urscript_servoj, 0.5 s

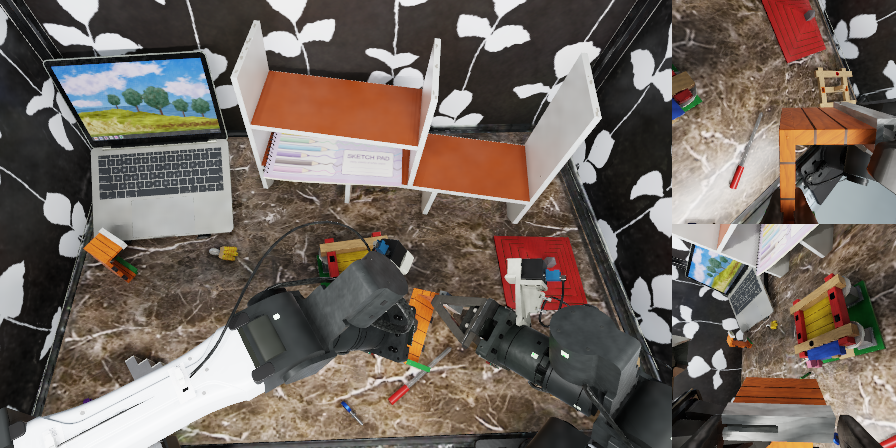R joints 40 36 44 -35 -3 64, 192 -131 260, 64 60 -47, -3 -60 -80, 72. L joints -62 86 77 -39 9 -43, 178 -72 243, 19 -68 -71, -43 -71 56, 7. Camera 22 40 818, 49 -2 -87, -3 -100 1
servoj([0.6969, 0.6302, 0.7604, -0.6101, -0.0562, 1.1131]) # right
rq_move(63) # right
servoj([-1.0750, 1.4981, 1.3510, -0.6731, 0.1593, -0.7469]) # left
rq_move(237) # left

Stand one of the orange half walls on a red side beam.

servoj([0.6905, 0.6049, 0.8094, -0.6940, -0.0602, 1.1073]) # right
rq_move(60) # right
rq_move(255) # left
